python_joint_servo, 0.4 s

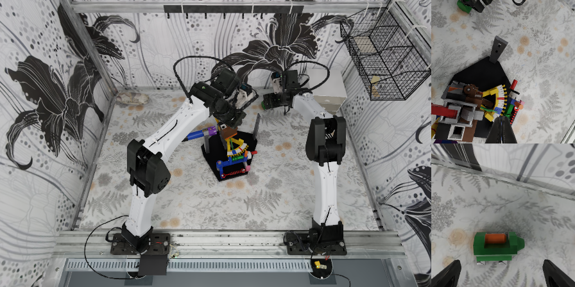R joints 6 141 118 -29 -4 -8, 616 -226 68, 61 14 -78, 26 -97 2, 88. L joints -37 120 123 -65 17 2, 372 -37 226, 21 -49 -85, -71 -67 21, 0. Camera -125 39 903, 52 1 -86, 0 -100 -1
right.servo_j([0.108, 2.462, 2.062, -0.510, -0.076, -0.138])
right.gripper.move(0.088)
left.servo_j([-0.650, 2.092, 2.150, -1.132, 0.302, 0.034])
left.gripper.move(0.000)

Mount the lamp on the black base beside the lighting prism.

right.servo_j([0.104, 2.513, 2.094, -0.515, -0.106, -0.146])
right.gripper.move(0.089)
left.servo_j([-0.647, 2.118, 2.141, -1.149, 0.312, 0.034])
